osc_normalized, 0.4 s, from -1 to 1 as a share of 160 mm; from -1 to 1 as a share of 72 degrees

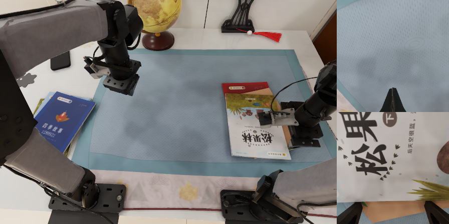R 209 -351 22, 0 -4 -100, 100 -4 0, 92. L 284 141 105, 1 0 -100, 96 -29 1, 0. Camera -45 -5 545, 51 5 -86, 5 -100 -2

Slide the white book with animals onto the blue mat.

[-0.023, 0.157, 0.000, 0.001, -0.008, -0.038, -1.00, 0.000, 0.000, 0.000, 0.000, 0.000, 0.000, 1.00]
